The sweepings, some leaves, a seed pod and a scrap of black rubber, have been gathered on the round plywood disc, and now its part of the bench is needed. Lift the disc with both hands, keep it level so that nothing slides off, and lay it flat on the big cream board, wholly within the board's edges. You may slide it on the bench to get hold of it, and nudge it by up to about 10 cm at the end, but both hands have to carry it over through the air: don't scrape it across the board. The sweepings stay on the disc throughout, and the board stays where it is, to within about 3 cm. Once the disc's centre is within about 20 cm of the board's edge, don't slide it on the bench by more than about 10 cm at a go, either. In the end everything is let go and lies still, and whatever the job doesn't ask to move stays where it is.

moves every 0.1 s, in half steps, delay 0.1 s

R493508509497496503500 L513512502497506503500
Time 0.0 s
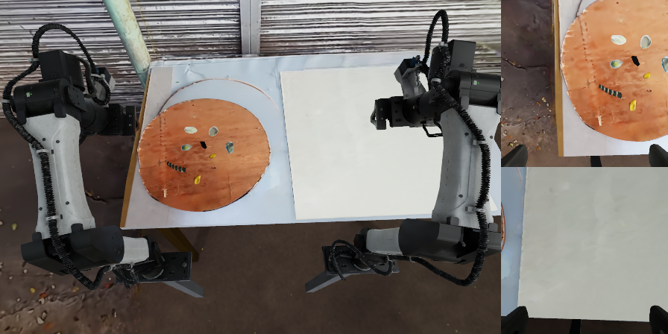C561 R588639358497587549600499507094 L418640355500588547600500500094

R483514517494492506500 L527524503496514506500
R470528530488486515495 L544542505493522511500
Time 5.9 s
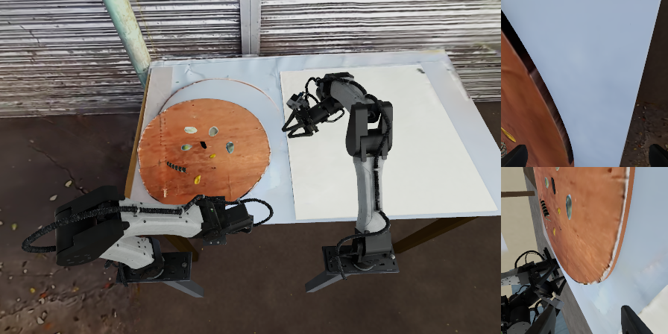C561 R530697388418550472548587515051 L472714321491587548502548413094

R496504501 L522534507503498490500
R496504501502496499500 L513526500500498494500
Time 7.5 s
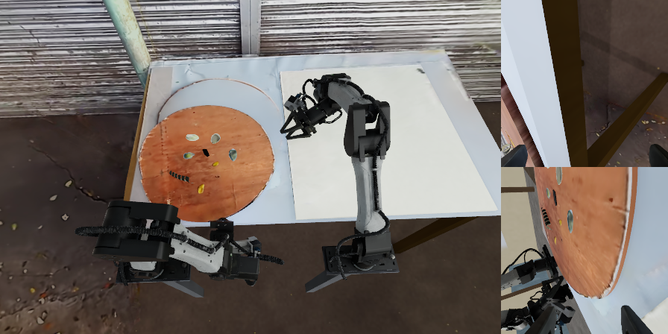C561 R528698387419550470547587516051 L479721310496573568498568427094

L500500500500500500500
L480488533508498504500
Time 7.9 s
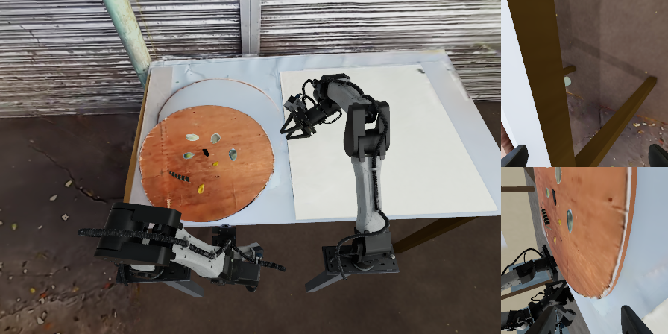C561 R528698387419550470547587516051 L481723306500577564497564423093

L488488521510494503500
L488488521510494503500
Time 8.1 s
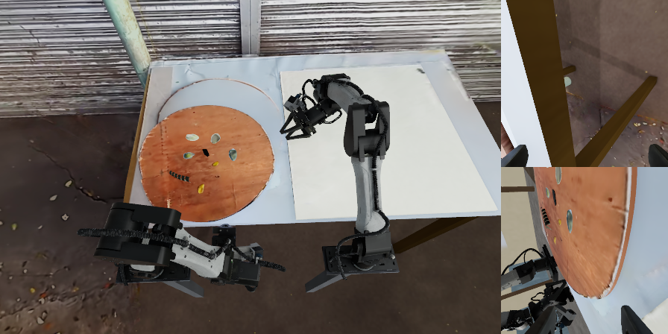C561 R528698387419550470547587516051 L481723306500577564497564423093

R497498503 L491466522514486503500
R496498506 L494450524516478503500
R496498508 L494444525518478504500
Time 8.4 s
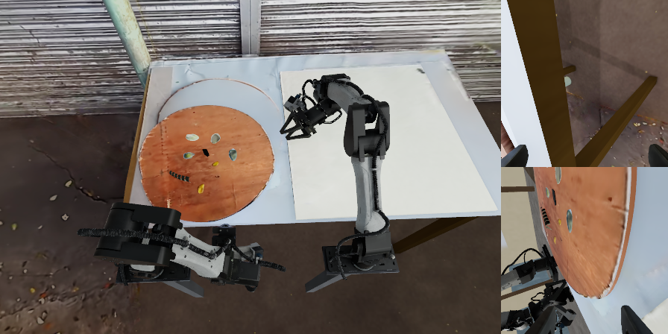C561 R528698387419550470547587516051 L481722306499576565498565424093

R493496509 L491444522514482503500
R493496511 L481452518510486505500
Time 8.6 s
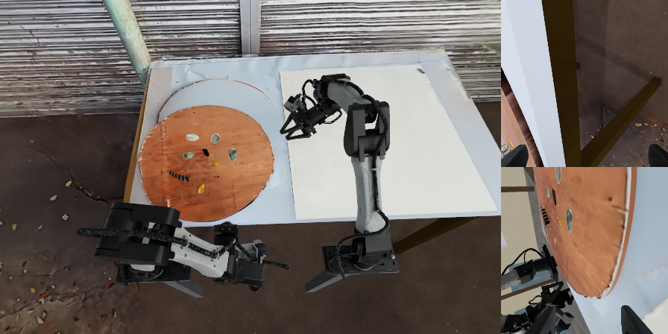C561 R528698387419550470547587516051 L482719307497574567501567426093

R491496512 L481454513506488504500
R491498510499502498500 L488454513505490502500
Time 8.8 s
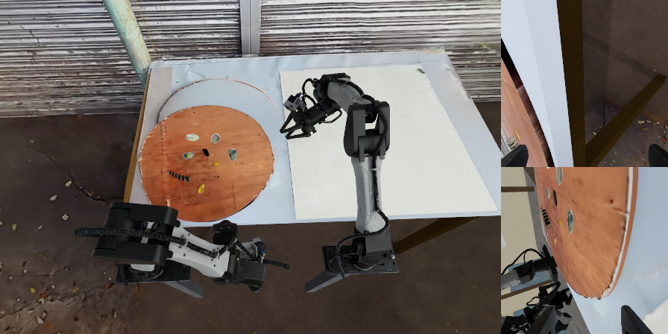C561 R528698388419550470547587517051 L481717308495573568501569427093

R489502510 L493464511504490501500
R488502513 L491472512504492501500
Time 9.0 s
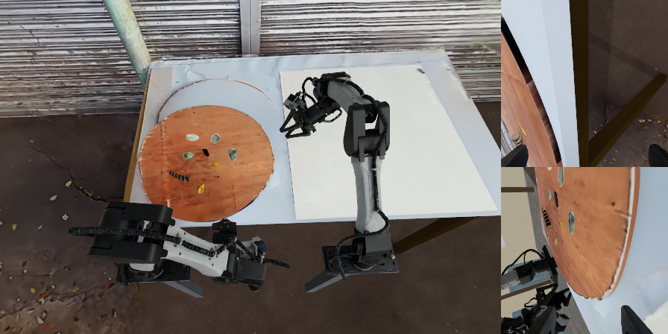C561 R528697388419550470547587517051 L481715308495572569501569427093

R487502517499504498500 L491478510503492501500
R488504519 L493480509502492499500
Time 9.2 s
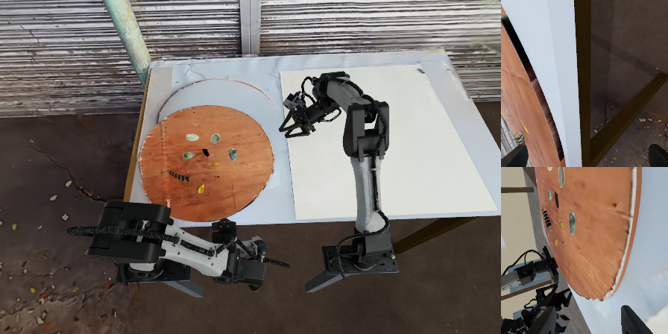C561 R527697388419550471547586517051 L481714308494572569501569428093

R489506517 L494480508502492499500
R487506522 L494482508502492499500
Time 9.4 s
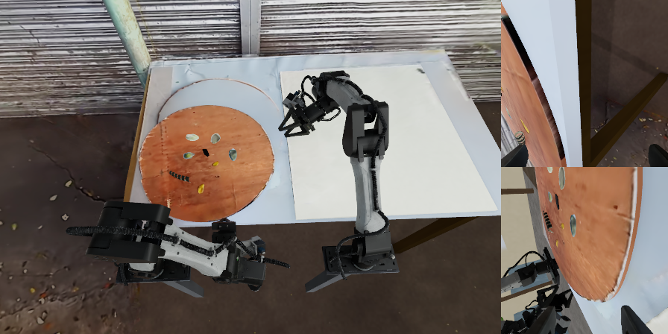C561 R527696389419551471548586516051 L480714308494572569501569428093

R490508519 L496484508502494499500
R491508512 L498488505
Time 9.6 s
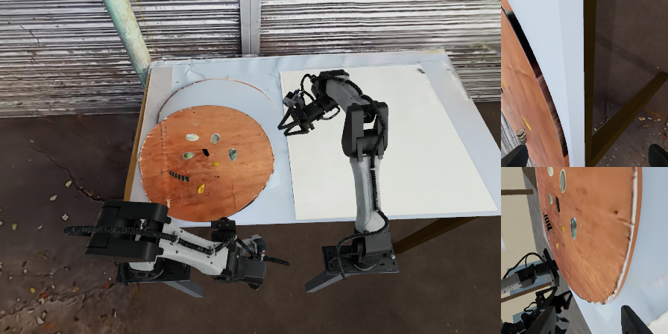C561 R526696390419551472548586517051 L480713308493572569502569428093

R494508506 L497494503
R494508506
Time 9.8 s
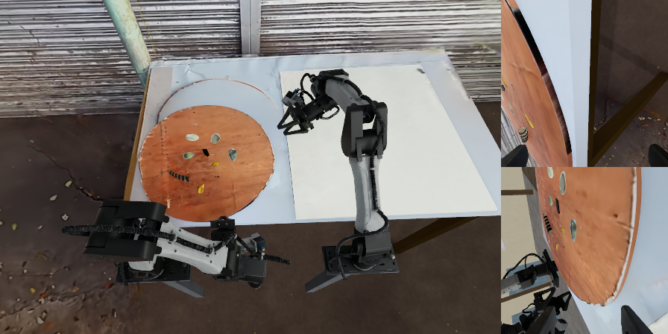C561 R526696391419551472548586517051 L480712309492572569503570428093

R494508506
R494508506
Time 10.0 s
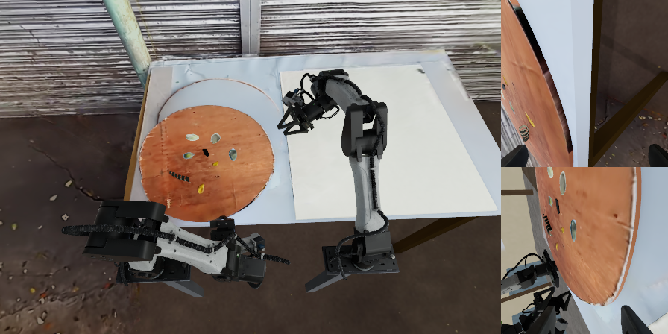C561 R526696391419551472548586517051 L480712309492572569503570428093

R495506504
R497504503
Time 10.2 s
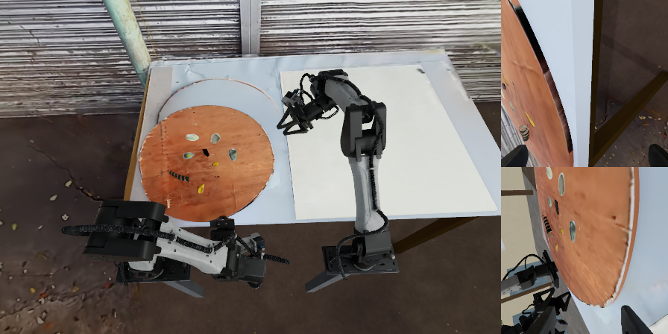C561 R526697391419551472548586516051 L480712309492572569503570428093

hold
hold
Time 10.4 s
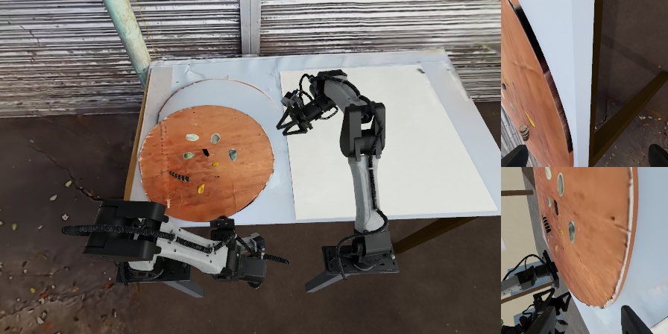C561 R526697391419551471548586516051 L480712309492572569503570428093

hold
hold
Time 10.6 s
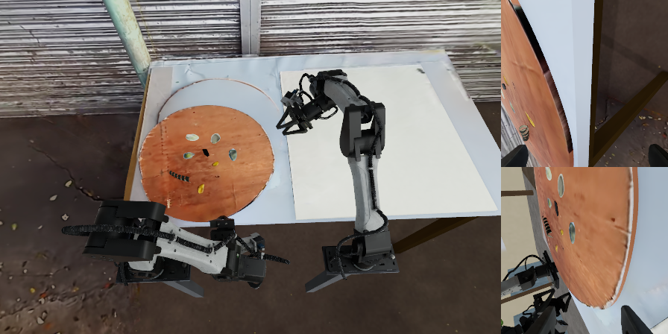C561 R525697391419551472548586516051 L480712309492572569503570428093

hold
R501502497 L509512526497500499500
L517522553497502497500
R501504497 L525532570494506496500
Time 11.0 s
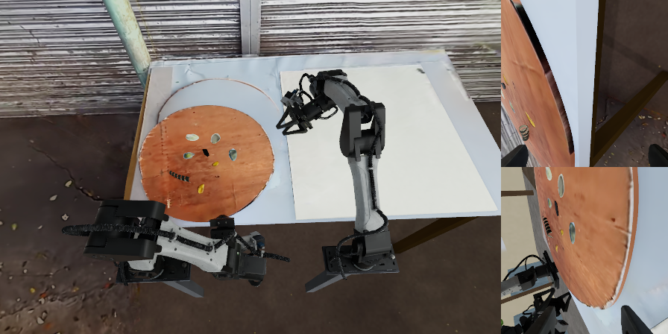C561 R525697391419551472548586516051 L480712311490572569505569428093

R502504495 L523548553494512496500
R504506494 L522562532495516498500
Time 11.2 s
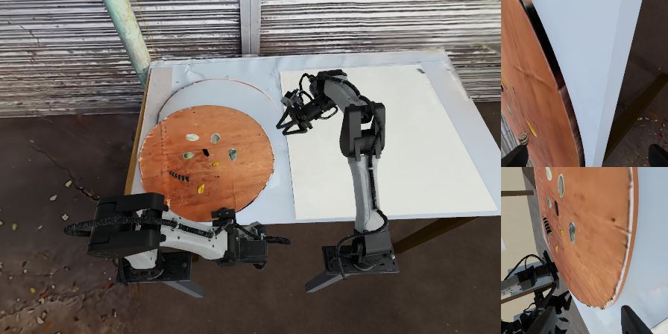C561 R525697391419551472548586516051 L480713318489573568508569428093

R504508494 L515568505492516501500
R504508494 L503574490487512505500
